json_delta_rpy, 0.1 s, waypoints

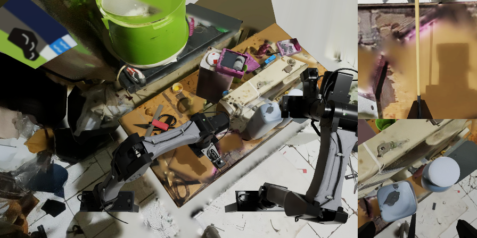R 277 -354 314, 51 0 -86, -1 -100 0, 92. L 190 -76 64, -10 -15 -98, -59 80 -6, 3. Camera -74 31 1054, 38 -1 -93, 0 -100 1

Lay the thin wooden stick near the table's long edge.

{"right": {"position": {"x": 0.0, "y": 0.0, "z": 0.1}}, "left": {"position": {"x": -3.4, "y": -7.2, "z": -20.1}, "rotation": {"roll": -0.8, "pitch": 0.7, "yaw": -1.2}, "grip": 0.00}}
